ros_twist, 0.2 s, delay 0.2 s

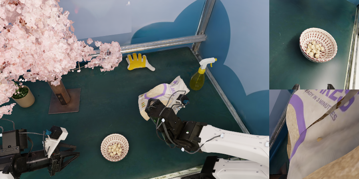R 284 -166 152, 89 -1 -45, -38 -55 -74, 67. L 173 164 138, 21 -85 -49, -86 -40 32, 34. Camera -98 11 807, 59 -14 -80, -22 -98 1

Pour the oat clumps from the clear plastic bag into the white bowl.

right_twist: {linear: {x: -0.008, y: 0.002, z: -0.048}, angular: {x: -0.10, y: 0.14, z: 0.06}}
right_gripper: {position: 0.025}
left_twist: {linear: {x: 0.000, y: 0.000, z: 0.000}, angular: {x: 0.00, y: 0.00, z: 0.00}}
left_gripper: {position: 0.034}
